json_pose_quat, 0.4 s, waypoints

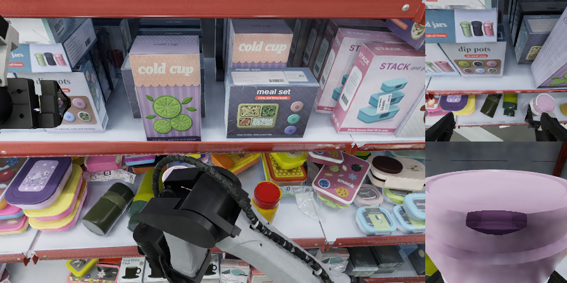R 331 71 157, 99 -13 -11, -13 -99 2, 81. L 269 271 514, 83 -1 -55, -1 -100 0, 93. Camera -86 3 757, 73 -3 -68, -3 -100 1
{"right": {"position": [0.331, 0.071, 0.157], "rotation": [0.050, 0.744, -0.040, 0.665], "gripper": 0.081}, "left": {"position": [0.269, 0.271, 0.514], "rotation": [0.004, 0.882, -0.006, 0.472], "gripper": 0.093}}

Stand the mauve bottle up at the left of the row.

{"right": {"position": [0.332, 0.069, 0.157], "rotation": [0.053, 0.743, -0.044, 0.666], "gripper": 0.061}, "left": {"position": [0.269, 0.270, 0.514]}}
